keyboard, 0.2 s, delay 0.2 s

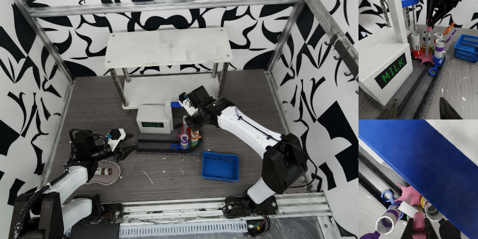R 38 769 465, -29 89 36, 77 0 64, 16. L -206 788 385, 84 26 47, 47 5 -88, 53. Camera 933, -2 85 53, 100 2 0

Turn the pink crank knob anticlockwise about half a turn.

R> x2
